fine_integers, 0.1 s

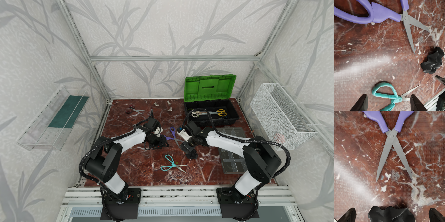R 274 -63 66, 26 25 -93, 70 -72 0, 80. L 262 79 68, 4 -54 -84, -2 -84 54, 46. Camera -111 52 879, 63 1 -77, 0 -100 -1
27425,-6302,6554,-27453,-11120,-5163,7983,26234,7868,6849,25746,-26,634,4637

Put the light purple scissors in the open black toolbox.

30408,-3168,9507,-25675,-11055,-8165,7780,25180,7472,8352,24317,-4071,2811,4668
